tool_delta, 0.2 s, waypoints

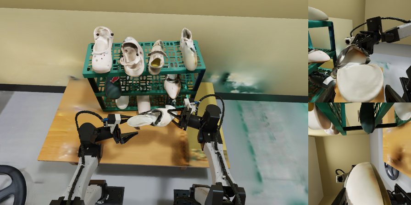R 83 693 395, -93 7 36, 6 100 -5, 42. L -76 690 337, 96 -5 26, 26 -1 -97, 72. Camera 998, 1 83 55, 100 -2 0

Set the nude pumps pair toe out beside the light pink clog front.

R502502503500500501458 L496501501499499497521
